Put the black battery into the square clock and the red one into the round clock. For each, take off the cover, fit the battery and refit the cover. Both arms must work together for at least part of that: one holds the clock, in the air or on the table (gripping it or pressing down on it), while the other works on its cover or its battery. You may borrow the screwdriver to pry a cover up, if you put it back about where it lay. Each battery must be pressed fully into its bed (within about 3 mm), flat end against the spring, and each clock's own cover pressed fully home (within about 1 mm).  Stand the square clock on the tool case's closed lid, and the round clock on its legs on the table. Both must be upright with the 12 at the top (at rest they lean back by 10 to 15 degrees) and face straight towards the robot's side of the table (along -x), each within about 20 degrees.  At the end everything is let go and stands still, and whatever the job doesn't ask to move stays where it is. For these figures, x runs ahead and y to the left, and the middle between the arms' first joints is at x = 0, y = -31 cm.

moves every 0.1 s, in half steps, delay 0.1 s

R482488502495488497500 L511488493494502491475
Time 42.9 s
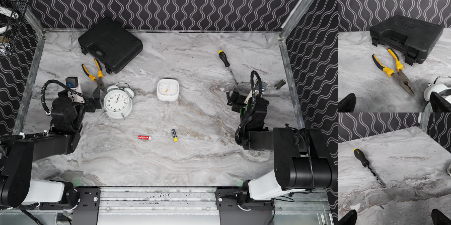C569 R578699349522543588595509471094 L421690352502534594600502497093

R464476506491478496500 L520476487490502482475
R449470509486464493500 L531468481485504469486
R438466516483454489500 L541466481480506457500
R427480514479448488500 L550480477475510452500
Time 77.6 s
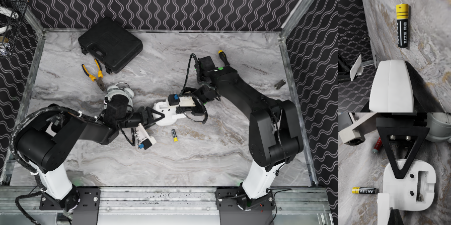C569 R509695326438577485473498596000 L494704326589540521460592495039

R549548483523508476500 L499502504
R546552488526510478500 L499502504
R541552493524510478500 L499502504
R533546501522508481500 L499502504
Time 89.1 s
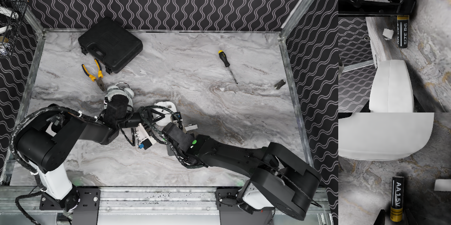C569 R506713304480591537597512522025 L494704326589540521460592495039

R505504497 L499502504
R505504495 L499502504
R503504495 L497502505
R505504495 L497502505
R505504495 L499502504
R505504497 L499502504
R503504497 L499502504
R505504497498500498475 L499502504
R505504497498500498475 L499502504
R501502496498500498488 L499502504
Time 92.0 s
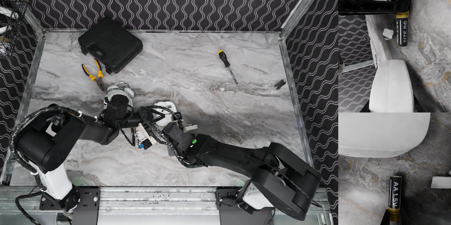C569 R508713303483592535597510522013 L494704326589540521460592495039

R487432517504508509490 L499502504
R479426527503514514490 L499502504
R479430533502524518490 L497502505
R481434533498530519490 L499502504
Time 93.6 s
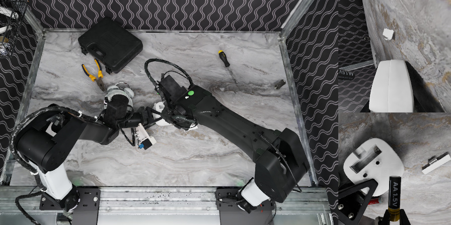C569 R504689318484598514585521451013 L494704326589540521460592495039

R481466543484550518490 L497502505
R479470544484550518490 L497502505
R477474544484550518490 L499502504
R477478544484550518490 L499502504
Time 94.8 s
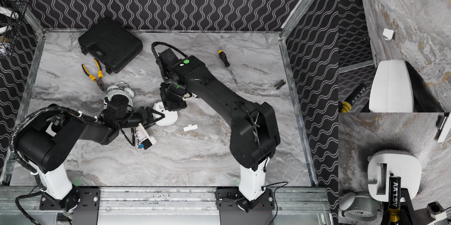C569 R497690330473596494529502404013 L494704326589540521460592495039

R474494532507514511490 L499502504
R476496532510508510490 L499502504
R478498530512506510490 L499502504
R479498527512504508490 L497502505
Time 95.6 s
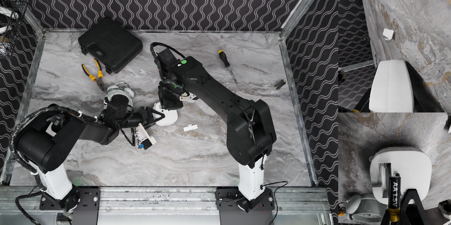C569 R495692332470595495521501402013 L494704326589540521460592495039

R489494517509500504490 L499502504
R492494518509500504490 L499502504
R493494514507500503490 L499502504
R496494509 L499502504
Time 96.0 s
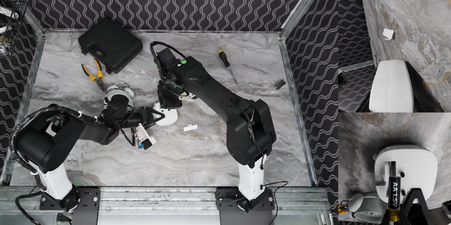C569 R494692333468595497521504402013 L494704326589540521460592495039

R499496504 L499502504
R499496504 L499502504
R498496502 L497502505
R500496502 L499502504
L499502504
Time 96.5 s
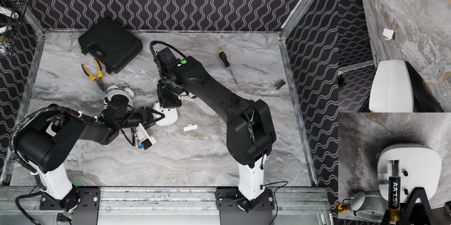C569 R493691334467595498521505402013 L494704326589540521460592495039

L499502504
L497502505
L499502504
R502504500499498515490 L499502504
R502510500496496530490 L499502504
R499516496495494532490 L499502504
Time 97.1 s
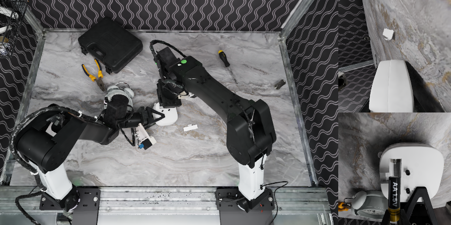C569 R493692334466594498520505402013 L494704326589540521460592495039

R493504497498494529490 L497502505
R483490496501494524490 L497502505
R482498494502494520490 L499502504
R490502494502494516490 L499502504
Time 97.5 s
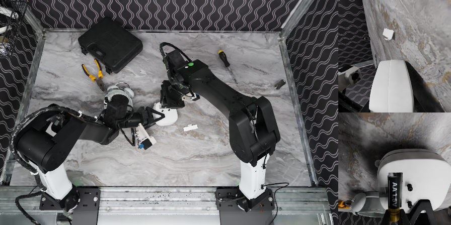C569 R494696335456590495520504402013 L494704326589540521460592495039

R495502495503496512490 L499502504
R503502497502496510490 L499502504
R508504498502496508490 L499502504
R512508499503496503490 L499502504
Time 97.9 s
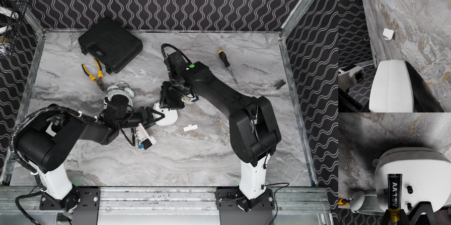C569 R493697335452588494520504402013 L494704326589540521460592495039

R516512500504496499490 L499502504
R520514500505498495490 L499502504
R525518503506498490490 L499502504
R527522502505500487490 L499502504
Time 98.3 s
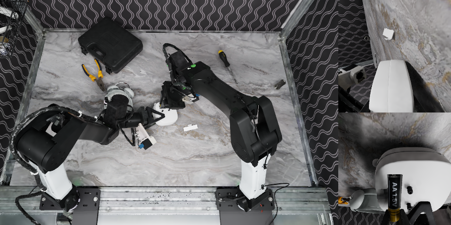C569 R494697335451587493521504402013 L494704326589540521460592495039

R530526504506500480490 L498502502
R526526505507502478490 L499502504
R522526505509502475490 L499502504
R520524506508502474490 L499502504
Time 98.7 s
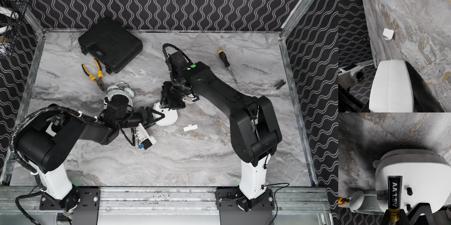C569 R494697335453588494522505403013 L494704326589540521460592495039

R520524508508504472490 L499502504
R518524508506506472490 L499502504
R518526506506506474490 L499502504
R517526504505506474490 L499502504
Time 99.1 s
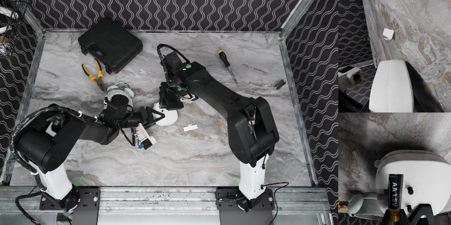C569 R493697335459591496523506403013 L494704326589540521460592495039

R515526505505504474490 L499502504
R515526505505504474490 L499502504
R515526505505504474490 L499502504
R515524505505504478490 L499502504
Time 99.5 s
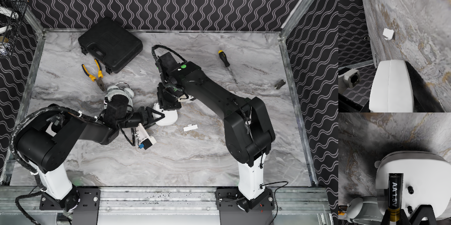C569 R493698335465594498522506403013 L494704326589540521460592495039

R518524506504504483490 L499502504
R518522506503504485490 L499502504
R518522506501504487490 L498502502
R518522506501502487490 L499502504
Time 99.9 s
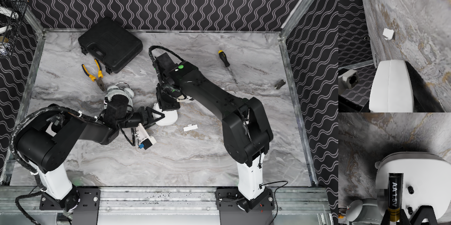C569 R492698335469595499522506403013 L494704326589540521460592495039

R517522504502502489490 L499502504
R515520503500502492490 L499502504
R513518503500502492490 L499502504
R513518503501502494490 L499502504
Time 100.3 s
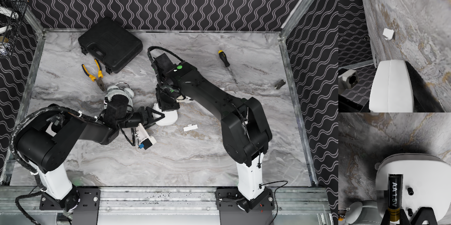C569 R493699335470596500522506403013 L494704326589540521460592495039

R513516501501502494490 L499502504
R513516501501502494490 L499502504
R513516501501500494490 L499502504
R513516501501500494490 L498502502
R513516501 L498502502
R513516501 L498502502
R513516501 L498502502
R513516501 L498502502
R513516501 L498502502
R513516501501500494514 L498502502
R513516501501500494508 L498502502
R513516501501500494506 L498502502
R506512490 L498502502
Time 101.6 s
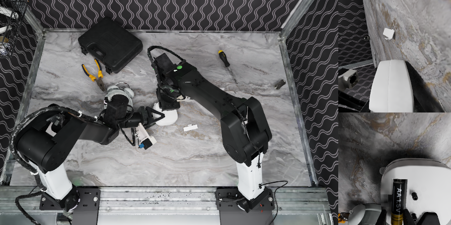C569 R494699336472596502521509403022 L494704326589540521461592493039

R504510491 L498502502
R504510489494500499500 L498502502505500503490
R506500488494498499500 L498502502505500503490
R506490488494498501500 L498502502505500503490
R508480488494498501500 L498502502507500503490
R508472488493498504500 L498502502507500503490
R508472488493498504500 L498502502507500503490
R508472488495498503500 L498502502
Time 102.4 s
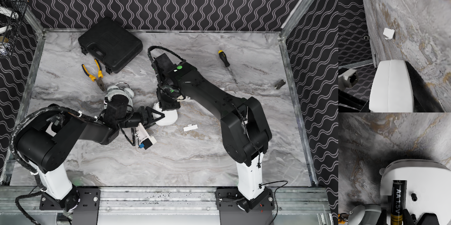C569 R494700336474596502521508403021 L494704326589540521461592494039

R499470488493498506500 L498502502
R482464484494496512500 L498502502
R474462483495496515500 L498502502
R470460484496496517500 L498502502
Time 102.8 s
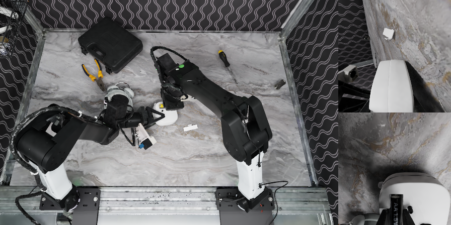C569 R499701337479598502520506402021 L494704326589540521460592495039

R471460488496496519500 L498502502
R474462492498496517500 L498502502
R478468493499496515500 L498502502
R484474493501498512500 L498502502
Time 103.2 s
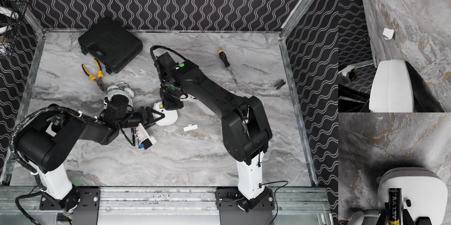C569 R497699336476597500521505402021 L494704326589540521460592495039

R489480496502498508500 L498502502
R493486497 L498502502
R498496498 L498502502
L498502502
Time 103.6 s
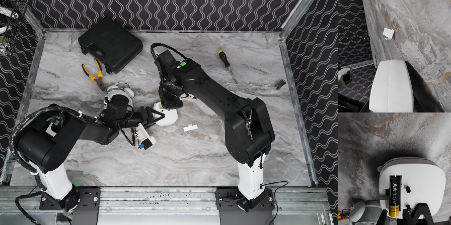C569 R496696335472596500521506402021 L494704326589540521460592495039

L498502502
L498502502
L498502502
L498502502
L498502502
L498502502
R500502500500500500487 L498502502
R500502500500500500487 L498502502
R500502500500500500494 L498502502
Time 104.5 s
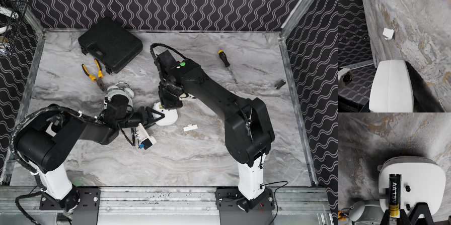C569 R495696335472596500521506402010 L494704326589540521460592495039

L498502502
L498502502
L498502502
R496506499 L498502502
R493512497 L498502502
R489516496500502500500 L498502502
R487520499 L498502502
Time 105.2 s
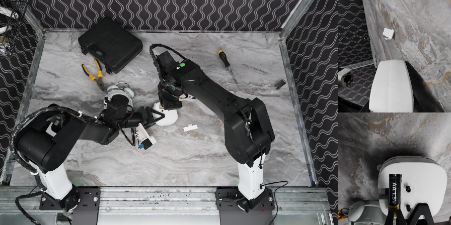C569 R495696335472596500522506403006 L494704326589540521460592495039

R491522498 L498502502
R495526497 L498502502
R499530494496502499500 L498502502
R499534494493502497500 L498502502
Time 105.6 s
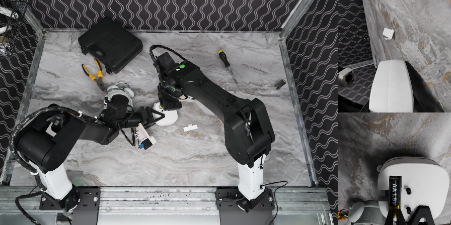C569 R495697335472596501521508403006 L494704326589540521460592495039

R499534494493502497500 L498502502
R498538492493502495500 L498502502
R500540490491502496500 L498502502
R500542490491502496500 L498502502
R499542488491502496500 L498502502
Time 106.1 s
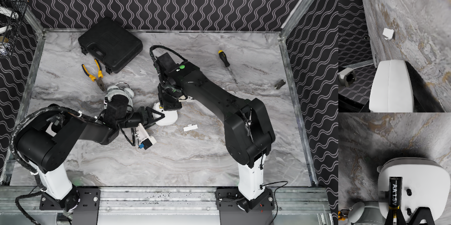C569 R495698335471596502521508403006 L494704326589540521460592495039

R500540490491502496500 L498502502
R500540490491502496500 L498502502
R500538490491502496500 L498502502
R498534490491502496500 L498502502
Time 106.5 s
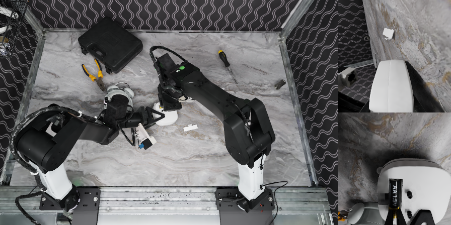C569 R495698335471596502521508403006 L494704326589540521460592495039

R500532492491502496500 L498502502
R500526492493502495500 L498502502
R503518493495500497500 L498502502
R503518493495500497500 L498502502
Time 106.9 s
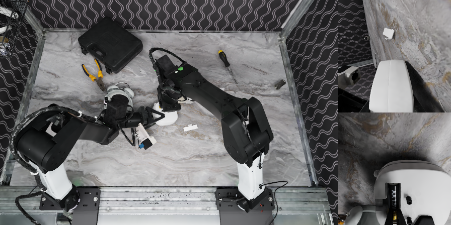C569 R494700335472596501521507402006 L494704326589540521460592494039

R503518493495500497500 L498502502
R503516493495500497500
R503518493495500497500 L498502502
R503516493 L498502502
R503516493 L498502502
R503516493 L498502502
R503518493495498497500 L498502502
R503516493
R507502494 L498502502
R512488497498500498500 L498502502
R514476499 L498502502
R518462500500500500500 L498502502
R528458496503490497500 L498502502
R535454492509480494500 L499502504
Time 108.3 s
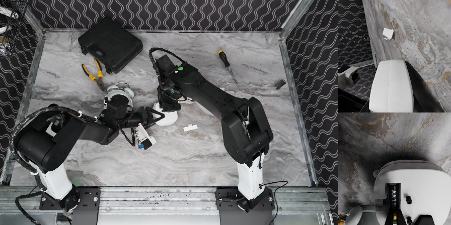C569 R494700335472596501521507402006 L494704326589540521460592495039

R540454487514468489500 L499502504
R545454482517460484500 L499502504
R551456480521454483500 L499502504
R551458480525450482500 L499502504
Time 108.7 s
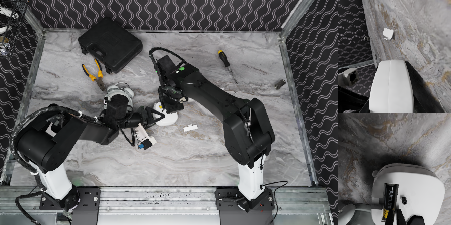C569 R497700333476597499534508406006 L494704326589540521460592496039

R545456490529448485500 L499502504
R541454493531448485500 L499502504
R542458495533448484500 L499502504
R538460498533446484500 L499502504
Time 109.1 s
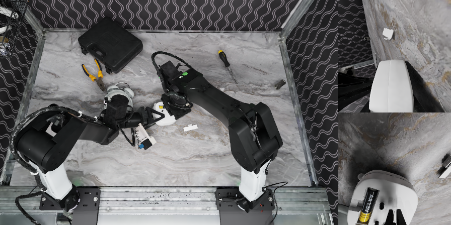C569 R503700328483599500556509418006 L494704326589540521460592496039

R537458500536446488500 L499502504
R534458507539446489500 L499502504
R534460507539446489500 L499502504
R531460510539446489500 L499502504
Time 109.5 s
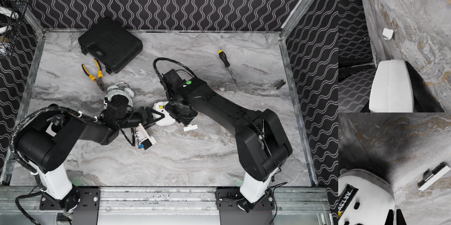C569 R509701323490599504576510436006 L494704326589540521460592496039

R529464512539446489500 L499502504
R529466512539448489500 L499502504
R527466512539448489500 L499502504
R525466513541448491500 L499502504
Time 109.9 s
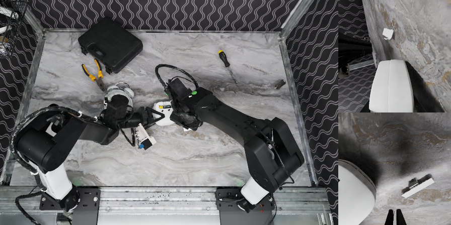C569 R515703319495599511590509458006 L494704326589540521460592496039

R522468516541446491500 L499502504
R520470518541446491500 L499502504
R515470523539448491500 L499502504
R512472526539448491500 L499502504
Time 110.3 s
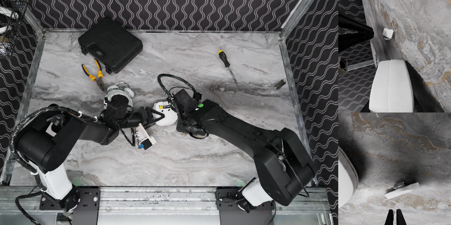C569 R520705315497598518598506483006 L494704326589540521460592496039

R508472527541448491500 L499502504
R506472527539450491500 L499502504
R501466531536462496500 L499502504
R496466536531472499500 L499502504
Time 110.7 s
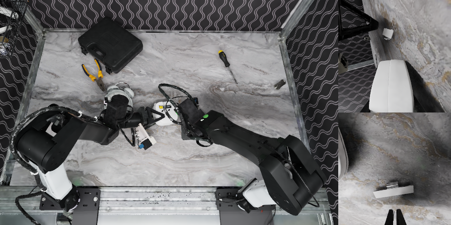C569 R523709313497597526600501508006 L494704326589540521460592496039

R494466536527480502500 L499502504
R493472532525486503500 L499502504
R496474530523488503500 L499502504
R496472530523490503500 L499502504
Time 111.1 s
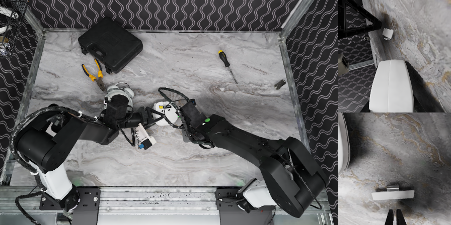C569 R524710313496595530598498518006 L494704326589540521460592496039

R492466530522494505500 L499502504
R491460533522496505500 L499502504
R491458533520498506500 L499502504
R492458530520498506500 L499502504
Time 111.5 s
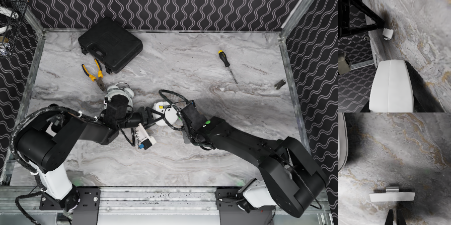C569 R524711313496595531598497521006 L494704326589540521460592496039

R494460528518500506500 L499502504
R494464526515500505500 L499502504
R496478517511500502500 L499502504
R499488513 L499502504
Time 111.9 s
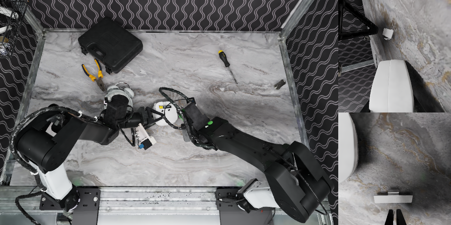C569 R523708316494593537597498522006 L494704326589540521460592496039

R498492509 L499502504
R497492507 L499502504
R495492505 L499502504
R497494505 L499502504
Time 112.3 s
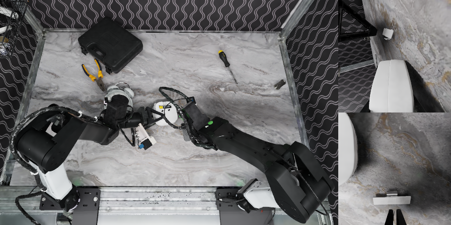C569 R523707316494592538597497522006 L494704326589540521460592496039

R498496502 L499502504
L499502504
L499502504
L499502504
R500506500498500500540 L499502504
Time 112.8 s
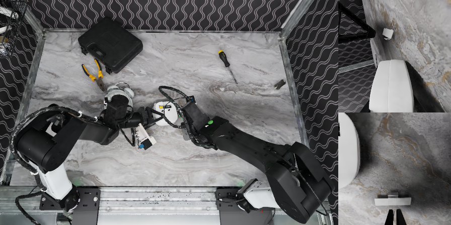C569 R523706317494592539597497522006 L494704326589540521460592496039

R500510500498500500540 L499502504
R498514500498500500540 L499502504
R498518498498500500530 L499502504
R498524498498500500521 L499502504
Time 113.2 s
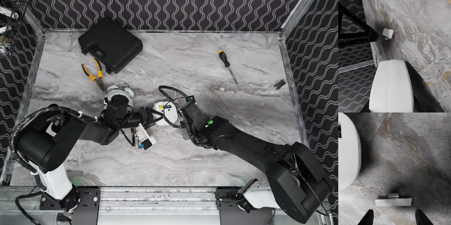C569 R522706317493592540597498522060 L494704326589540521460592496039

R499530496496500499506 L499502504
R503538493 L499502504
R506544490493500497500 L499502504
R508544488493498497500 L499502504
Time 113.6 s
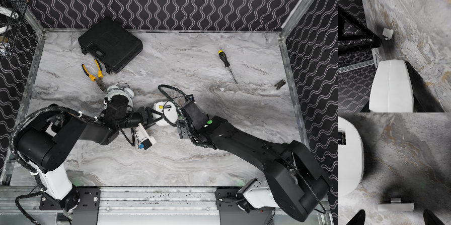C569 R521707319492591541597499522074 L494704326589540521460592496039

R509546486493498495500 L499502504
R507542486493498495500 L499502504
R507542486493500495500 L499502504
R509542486493500497500 L499502504
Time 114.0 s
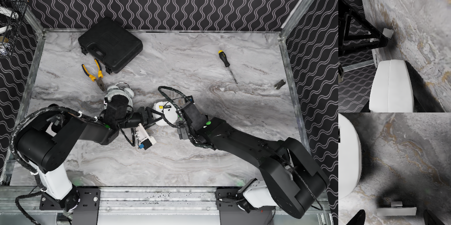C569 R521709319492591541597499523074 L494704326589540521460592496039

R511540485493500495500 L499502504
R511536485493500495500 L499502504
R509530486493500495500 L499502504
R509528486493500495500 L499502504
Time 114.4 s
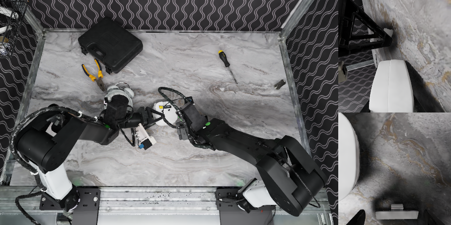C569 R521711319491590542597499523074 L494704326589540521460592496039

R511530483491500496500 L499502504
R511530483491500496500 L499502504
R509526486493500495500 L499502504
R506516490 L499502504
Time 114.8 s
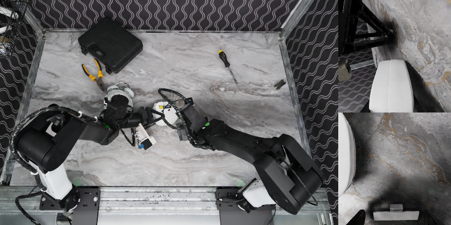C569 R522713318493591540597498523074 L494704326589540521460592496039

R501506496 L499502504
R503506493 L499502504
R503506493 L499502504
R503506493 L499502504
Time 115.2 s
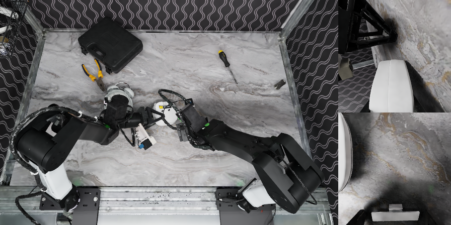C569 R522714318493591540597498523074 L494704326589540521460592496039

R503506493 L499502504
R503506493 L499502504
R505506495 L499502504
R505506495 L499502504
R503506495 L499502504
R503506493 L499502504
R503506493496498499495 L499502504
R503506493496498499495 L499502504
R505506493498500498490 L498502502
R507504494498500498490 L499502504
R507504494497500497490 L499502504
